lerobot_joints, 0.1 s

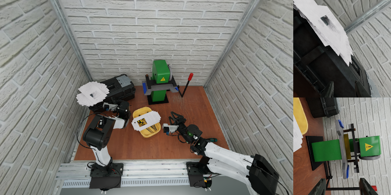R joints 45 55 17 33 17 -79, 277 -107 218, 89 45 -10, 16 -11 98, 47. L joints -20 103 42 55 -63 -59, 429 310 184, 73 68 -6, 44 -41 80, 31. Camera -105 83 900, 62 -3 -79, -2 -100 3
{"right_j1.pos": 44.7, "right_j2.pos": 54.8, "right_j3.pos": 17.2, "right_j4.pos": 33.1, "right_j5.pos": 17.5, "right_j6.pos": -78.8, "right_grip.pos": 50, "left_j1.pos": -19.8, "left_j2.pos": 103.0, "left_j3.pos": 41.8, "left_j4.pos": 55.2, "left_j5.pos": -62.6, "left_j6.pos": -58.9, "left_grip.pos": 33}

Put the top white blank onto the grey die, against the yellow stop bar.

{"right_j1.pos": 47.6, "right_j2.pos": 56.0, "right_j3.pos": 16.5, "right_j4.pos": 40.6, "right_j5.pos": 21.4, "right_j6.pos": -90.8, "right_grip.pos": 49, "left_j1.pos": -20.2, "left_j2.pos": 104.0, "left_j3.pos": 43.6, "left_j4.pos": 61.0, "left_j5.pos": -67.9, "left_j6.pos": -61.8, "left_grip.pos": 32}
